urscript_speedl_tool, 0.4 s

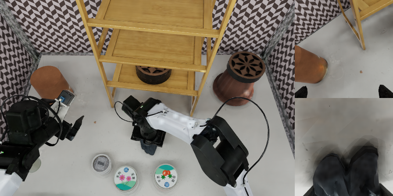R -5 813 286, 0 100 -1, 96 0 -27, 73. L -261 617 317, 21 58 79, 83 32 -46, 94. Camera 830, -1 86 51, 100 1 0

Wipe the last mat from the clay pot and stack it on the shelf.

speedl(in_tool([-0.001, 0.001, 0.000, 0.00, 0.00, 0.00]), a=5) # right
rq_move(1) # right
speedl(in_tool([0.000, 0.000, 0.000, 0.00, 0.00, 0.01]), a=5) # left
rq_move(1) # left
